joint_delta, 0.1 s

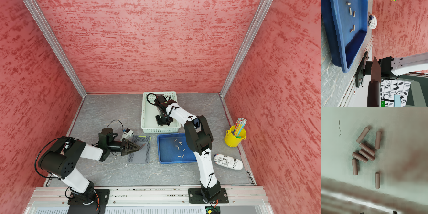R joints 29 125 102 -54 0 10, 418 -78 51, 20 11 -97, 32 -95 -4, 24. L joints -18 95 22 46 73 -65, 218 65 103, -5 -99 -14, 1 -14 99, 10. Camera -133 -58 888, 64 -1 -77, -1 -100 0

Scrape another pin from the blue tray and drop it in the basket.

R496385497417509518499 L500500500500500500490
